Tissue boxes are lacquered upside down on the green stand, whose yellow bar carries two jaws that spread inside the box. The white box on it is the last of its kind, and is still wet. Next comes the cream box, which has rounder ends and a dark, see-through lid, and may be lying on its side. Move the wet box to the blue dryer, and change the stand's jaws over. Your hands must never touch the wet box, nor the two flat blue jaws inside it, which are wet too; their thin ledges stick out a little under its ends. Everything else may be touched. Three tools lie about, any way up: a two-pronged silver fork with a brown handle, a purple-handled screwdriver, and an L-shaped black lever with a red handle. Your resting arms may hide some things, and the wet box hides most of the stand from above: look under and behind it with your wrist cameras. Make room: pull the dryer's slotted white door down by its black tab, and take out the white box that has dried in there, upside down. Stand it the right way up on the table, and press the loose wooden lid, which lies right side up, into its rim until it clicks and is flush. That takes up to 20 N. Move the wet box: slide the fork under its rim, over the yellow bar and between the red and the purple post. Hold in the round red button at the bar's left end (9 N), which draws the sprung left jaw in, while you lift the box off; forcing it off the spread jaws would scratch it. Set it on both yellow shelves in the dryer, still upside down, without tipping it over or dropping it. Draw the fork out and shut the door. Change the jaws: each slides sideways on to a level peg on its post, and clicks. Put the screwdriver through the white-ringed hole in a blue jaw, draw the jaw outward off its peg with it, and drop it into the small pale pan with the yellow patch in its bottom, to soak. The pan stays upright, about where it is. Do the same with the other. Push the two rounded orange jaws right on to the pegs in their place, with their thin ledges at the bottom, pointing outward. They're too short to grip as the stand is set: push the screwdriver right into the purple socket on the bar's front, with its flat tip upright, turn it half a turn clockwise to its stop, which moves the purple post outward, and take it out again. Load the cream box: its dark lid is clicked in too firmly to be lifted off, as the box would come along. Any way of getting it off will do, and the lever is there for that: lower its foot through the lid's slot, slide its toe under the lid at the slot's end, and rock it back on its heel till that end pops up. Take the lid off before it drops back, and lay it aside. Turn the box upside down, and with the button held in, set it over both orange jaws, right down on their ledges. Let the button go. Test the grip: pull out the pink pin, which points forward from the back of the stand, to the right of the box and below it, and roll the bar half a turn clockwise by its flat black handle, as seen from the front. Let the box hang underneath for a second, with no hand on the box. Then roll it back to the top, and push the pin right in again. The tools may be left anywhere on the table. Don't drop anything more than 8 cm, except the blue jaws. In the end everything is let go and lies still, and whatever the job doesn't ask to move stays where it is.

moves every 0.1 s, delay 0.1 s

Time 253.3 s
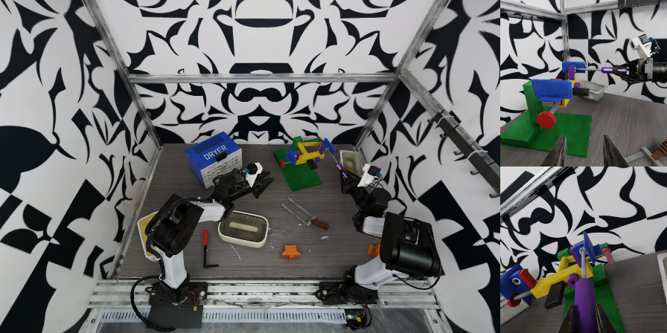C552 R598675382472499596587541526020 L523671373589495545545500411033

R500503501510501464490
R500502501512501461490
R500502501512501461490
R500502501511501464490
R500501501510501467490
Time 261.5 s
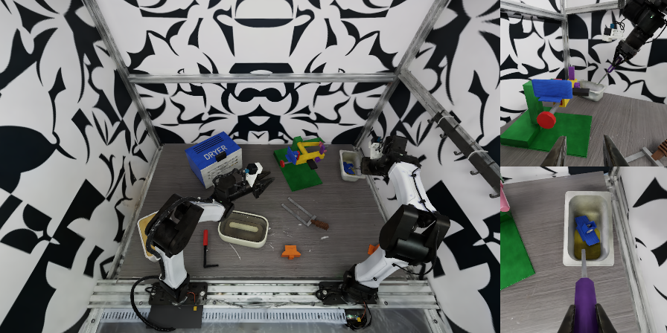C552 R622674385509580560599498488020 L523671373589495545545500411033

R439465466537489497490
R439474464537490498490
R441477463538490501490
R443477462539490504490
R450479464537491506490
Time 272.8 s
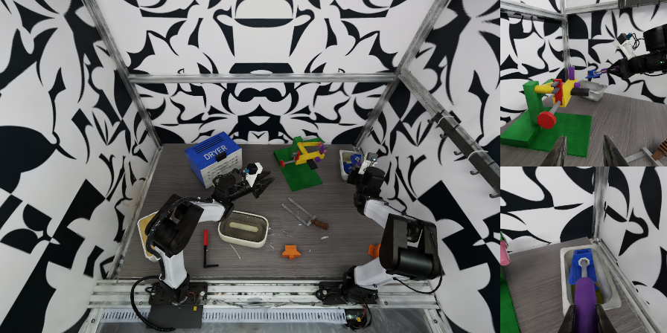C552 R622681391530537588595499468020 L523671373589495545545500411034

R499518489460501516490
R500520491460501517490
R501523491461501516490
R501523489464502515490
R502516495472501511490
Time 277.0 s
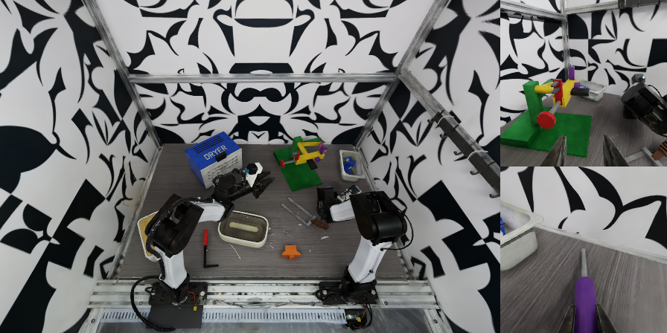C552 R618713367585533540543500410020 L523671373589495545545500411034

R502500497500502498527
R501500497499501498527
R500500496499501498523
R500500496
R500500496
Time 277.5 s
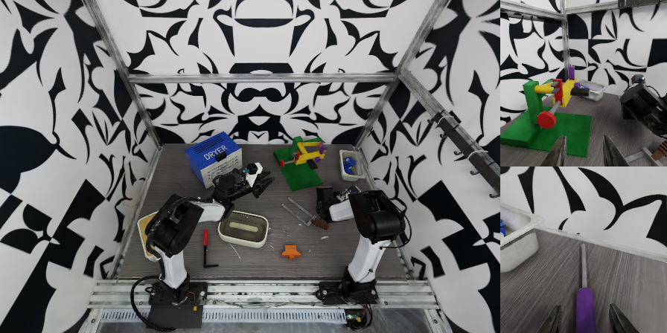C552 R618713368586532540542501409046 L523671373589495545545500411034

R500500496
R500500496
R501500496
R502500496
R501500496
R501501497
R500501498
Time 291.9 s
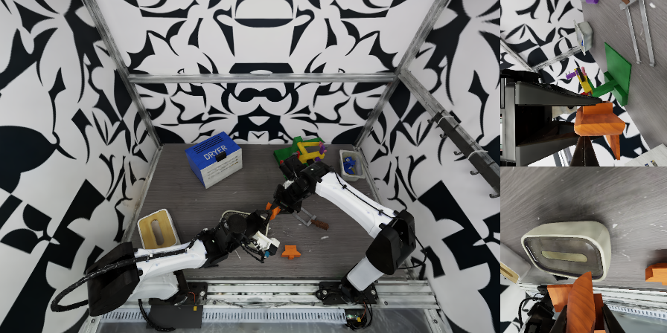C552 R524681339455589494584539462029 L520676336572523565460591513000

R490493496499498505490 L502515495497502503500
R490493497500498505490 L502516495497502504500
R490494497500498505490 L502516495497502504500
R490494498500498505490 L502516495496502504500
R490494498500498505490 L502516495496503504500
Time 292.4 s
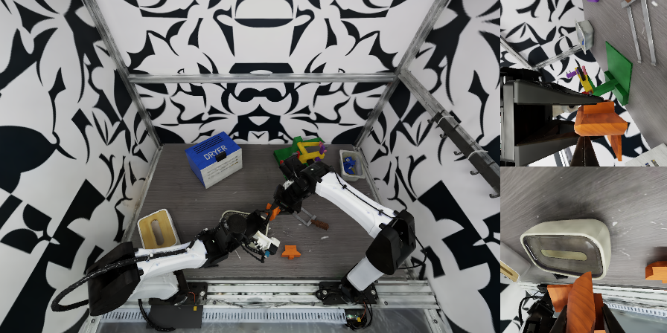C552 R524681338455589493584540462029 L520675336572522566461591513000

R490494498500498505490 L502517495496503504500
R490494498500498505490 L502517495496503504500
R490494498500498505490 L503517494496503504500
R490494498500498505490 L503516494496503504500
R490494498500498505490 L503517494496503504500
R490494498500498505490 L502516495496503504500
R490494498500498505490 L502517494496503504500
R490494498500498505490 L503517494496503504500
R490494498500498505490 L503517494496503504500
R490494498500498505490 L503516494496503504500
R490494498500498505490 L502517495496503504540
R490494498500498505490 L502516495496503504540
R491494498500498504490 L502517494496503504540
R490494496500497504490 L502516495497503504519
R490494496500497505490 L502515496497502504512
R490494496500497505490 L500519497496501505500
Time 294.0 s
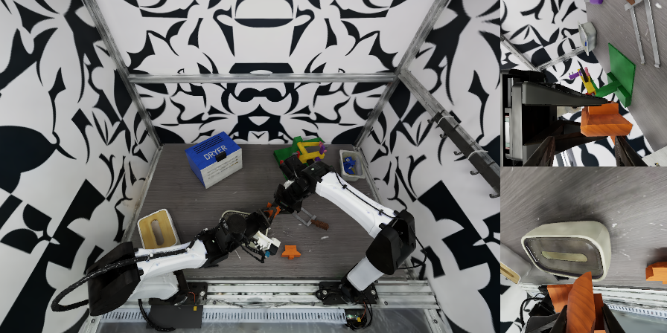C552 R525681339455589494583539461029 L521674336574521564462591514055

R490494496500497505490 L499520497495500505500
R490494496500497505490 L499520497495500505500
R490494495500497505490 L499520497495500505500
R490494496500497505490 L499520498495500505500
R490494496500497505490 L499520498495500505500
R490494495500497505490 L499520497495500505500
R490494496500497505490 L499520497495500505500
R490494496500497505490 L499520497495500505500
R490494496500497505490 L499520497495500505500
R490494496500497505490 L499520498495500505500
R490494496500497505490 L499520497495500505500
R490494496500497505490 L499520497495500505500
R490494496500497505490 L499520498495500505500
R490494495500497505490 L499520498495500505500
R490494496500497505490 L499520497495500505500
R490494496500497505490 L499520497495500505500
R490494496500497505490 L490519493495499506500
R490494496500497505490 L482518489495497508500
R490494496500497505490 L477515485495498507500
R494495498500498504490 L475513484495498507500
R500497503 L480513485495499506500
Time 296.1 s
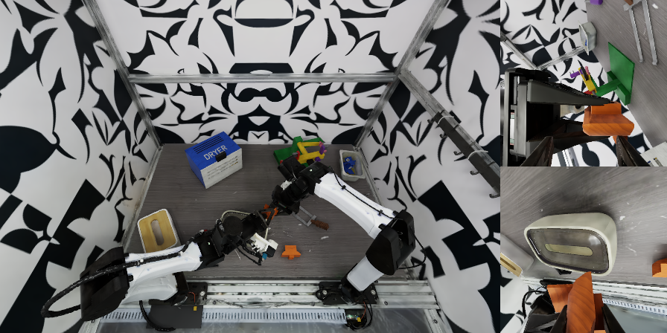C552 R521680337451587490583543463029 L518673333574521564462591514056

R505500506502502498490 L485513485495500505500
R510503509504503495490 L489517489495500505500
R512504512505503494490 L491519492496500505500
R513505512505504493490 L493519495496499505500
R512506511505503493490 L493519496496499506500
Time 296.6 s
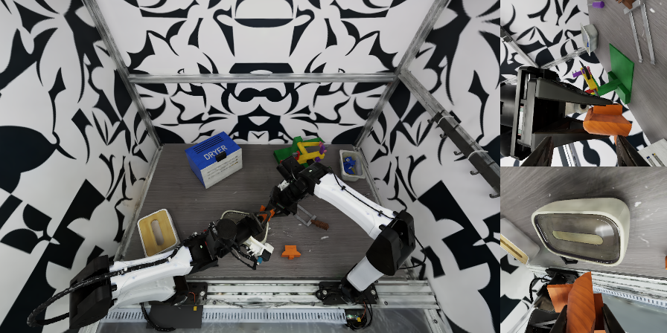C552 R518678335446583487581547464029 L515671330575521563463592514056

R511505510504503493490 L493518496496499505500
R510505509504503494490 L493514497497498504500
R509508506502502494490 L495507498
R508509503501502494490 L497497501
R506508500499501496490 L498493503
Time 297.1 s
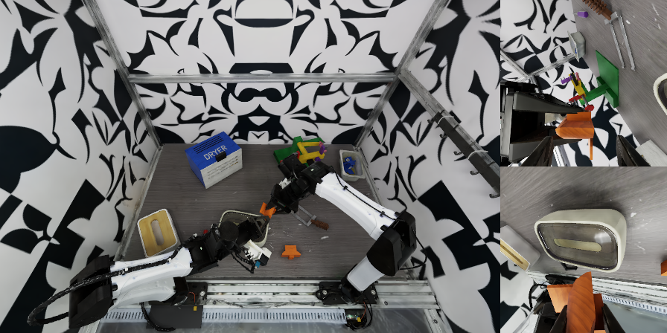C552 R520678337448585492581546465029 L514677328574529561457590510056

R504506499498500497490 L498494503
R503505497 L499496503
R501505497 L499496502
R500504498 L500497501
R499504499 L500497501
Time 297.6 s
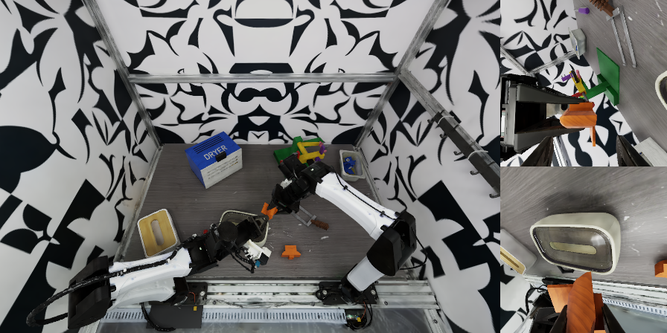C552 R521678337451587492583544465029 L513676328573528563457590510056

R499504499 L501497501
R499503499 L501497500
R499503499 L501497500
R499502499 L501498500
hold
hold
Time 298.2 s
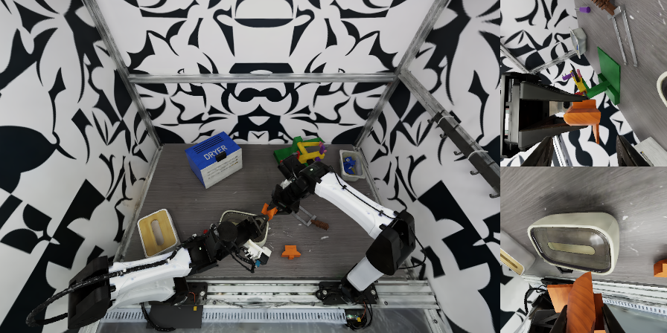C552 R521679337451587492583543464029 L513676329573527563458590510056

hold
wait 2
L509491506503501497500
L518482512505501493500
L523486516505501494500
L523489518504501496500
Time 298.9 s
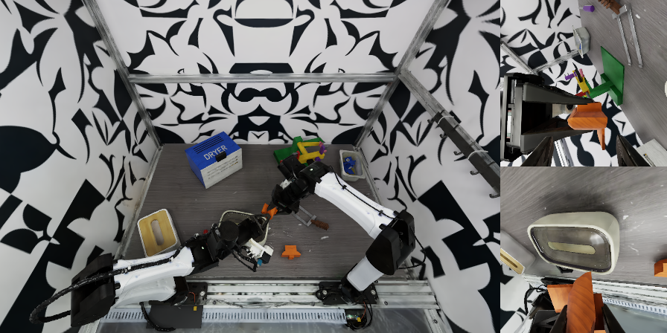C552 R521679337451587491583543464029 L516675330573525563460591511056

L516500515502501499500
L512512512500501503500
L507511507500501503500
L505505504
L504497503
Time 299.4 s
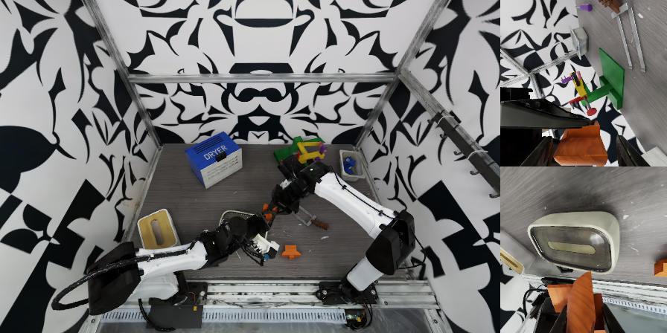C552 R521679337451587491583543464029 L520679334573526563458590511056

L503496503
L503497503
L503498502
L503498502
L502498502
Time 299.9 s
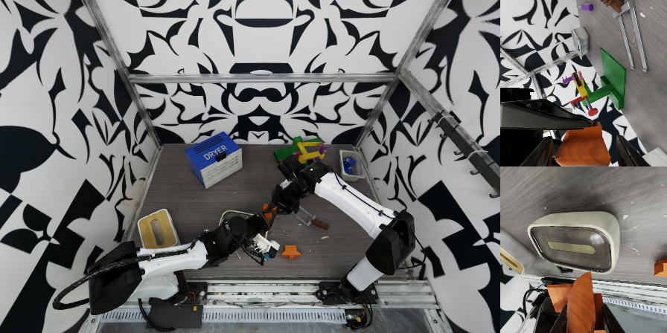C552 R521679337451587491583543464029 L521678334573525563459590512056

hold
hold
hold
L500501499499500500460
L500501500499500500460
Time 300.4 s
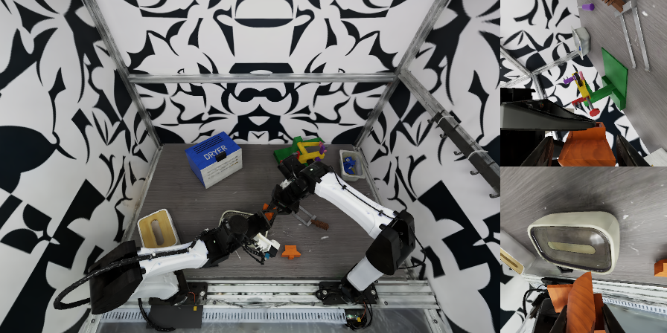C552 R521679337451587491583543464029 L521678335573525563459590512048

L500500499499500500461
L500499499500500500464
L500499499500500500464
L500499499500500500464
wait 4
R500500501501500500531
R500500501501500500531
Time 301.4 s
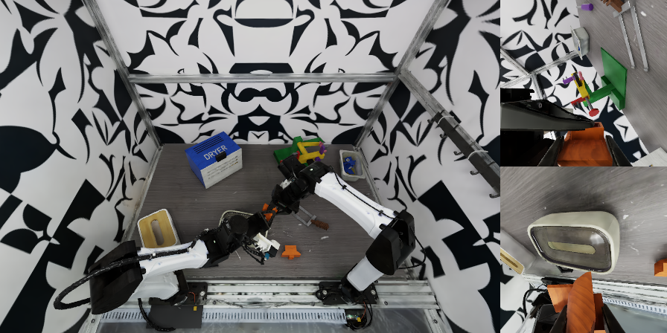C552 R521679337451587491583543464030 L521678335573525563458590512037

R512489496498498499528
R523476492496495498500
R528458502502489503500
R527445514508484509500
R526450531519477516500
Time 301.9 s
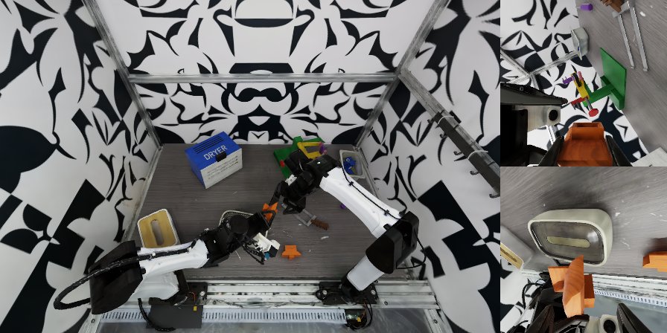C552 R527671339450586490584544468060 L521678335573526563458590512037

R524460543527471520500
R525470551534468520500 L500494518500492499490
R524472557540468520500 L501490536501485498490
R525472556544469518500 L506486554501478498490
R528471554547471517500 L507489565500474498490
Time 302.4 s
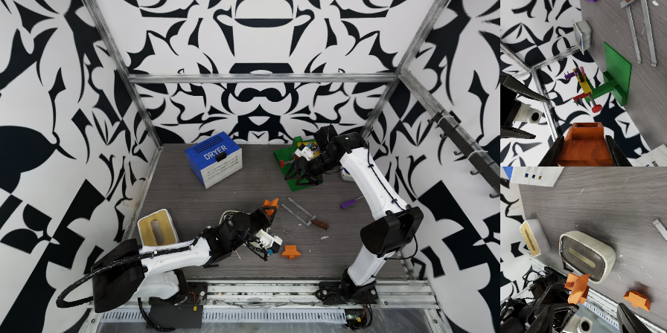C552 R540659360434576502575565508060 L523675340570524568459590510037

R530471553549472514500 L509490571500472497490
R532472552551474512500 L508490574501471497490
R534475550552476509500 L507495572501472497490
R535477548552479507500 L505499568500473498490
R536479545550482504500 L503504561500476498490
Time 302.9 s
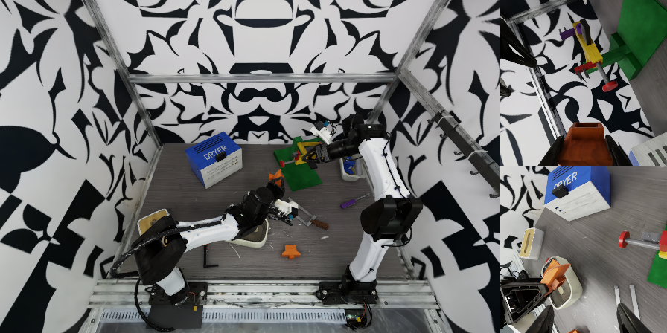C552 R556653381423560520558555560060 L530667367546519587462592500037

R535480543549484502500 L502506556500478498490
R532488536543486501500 L500510548499481499490
R530495531538488500500 L500512543499483500490
R525499526532491499500 L502516539499486500490
R522500523528493499500 L505520537499489500490
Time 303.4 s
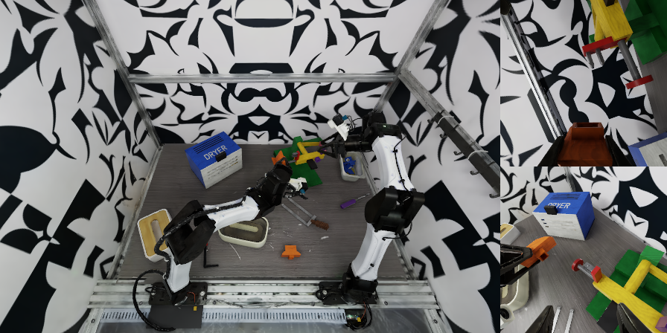C552 R572652396419547535548518586060 L534664387526514596467594495037

R515503515521495500500 L510527533498493501490
R511506510516496500500 L514532530497497502490
R504502505509497501500 L517529520497499502490
R500490502506498502500 L519525513497500502490
R498485501505499502500 L513520506498500502490
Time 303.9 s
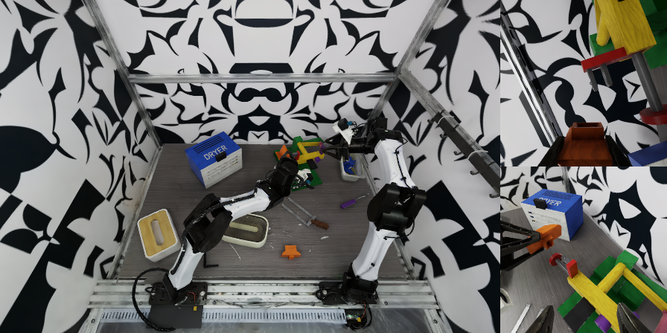C552 R577656400419542540545501589060 L540668397520514597469595493037

R498486500504499503500 L509517503
R498486500504499502500 L503518502498500502490
R498487499503499503500 L503518502498500502490
R498487499503499503500 L503519502498500502490
R498487499503499503500 L503519502498500502490
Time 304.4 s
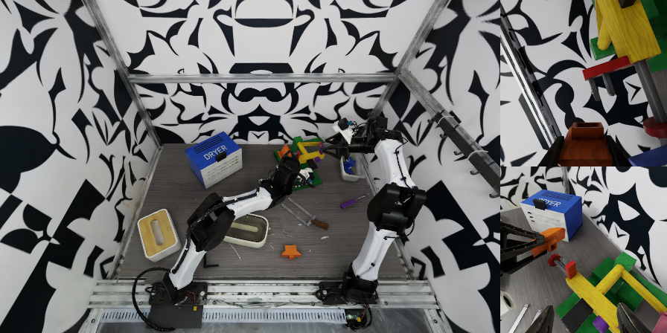C552 R577656400419542541545500589060 L542668398520513597469595493037

R499488499503499502500 L503517502
R499489499 L502511501
R500492499 L501503500
R500495499 L500498500
R501498499 L500496500
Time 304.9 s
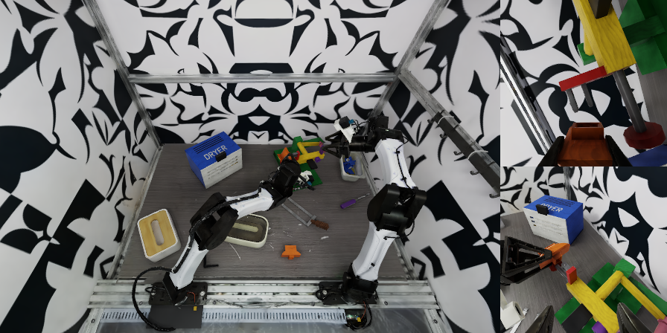C552 R577653400417539541543498590060 L542673399520516597467594491037

R501498499 L500497500
R501498499 L500497500
L500497500
L500497500
L500497500
L500497500
L500498500
L505498500
L510499501500499499490
L512500502
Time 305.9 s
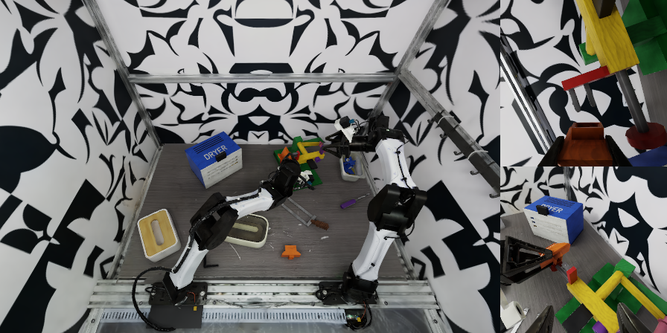C552 R577653400417539541544499590060 L542673399520516597467594492037

L511507501
L507517500497499503490
L503520501497499504490
L502521501497499504490
L501520500497499504490
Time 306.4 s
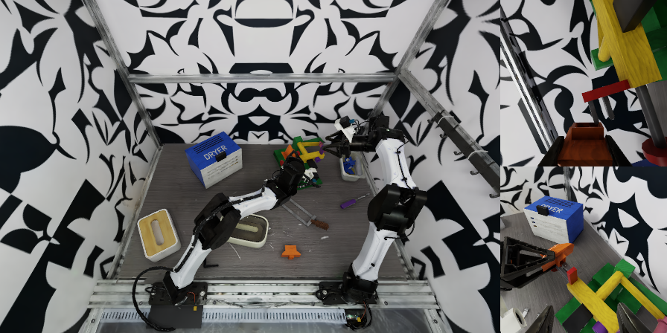C552 R577653400417539541544498590060 L546670400520513597471595494037

L501517500498499503490
L501514500498500503490
L501513499498500503490
L501512499498500503490
L501512499498500503490
L501512499498500503490
L501512499498500503490
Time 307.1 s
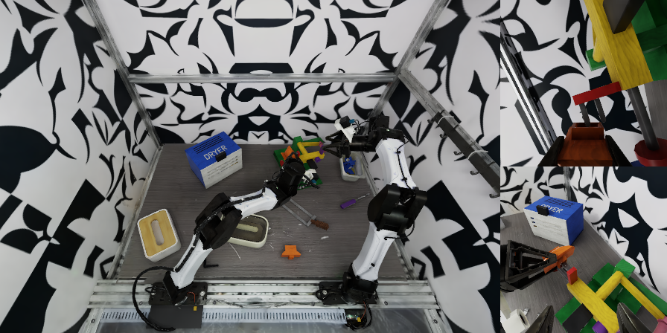C552 R577653400417539541544498590060 L546672400519513597470595493037

L501511499498500502490
L501508499
L501505499
L501504498
L501503498
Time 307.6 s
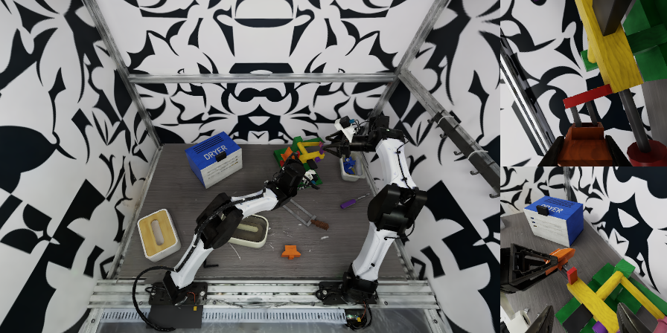C552 R577653400417539541544498590060 L546674400519514597469595492037

L501503499
L501504499
L501503499
L501503499
L501503499
L501503499
L501503499
L500503499
L501503500502500494490
L502503501504500487490
L503502501506501481490
L503502502508501478490
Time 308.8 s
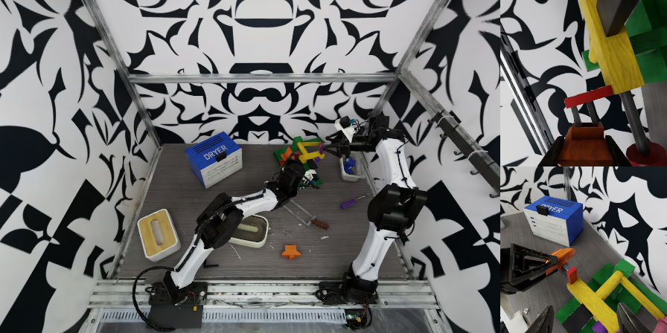C552 R577653400417539541544498590060 L546674400519513597474596493037

L504501502507501478490
L505500502507501480490
L506499502506501484490
L508498502505502488490
L506498502503502492490
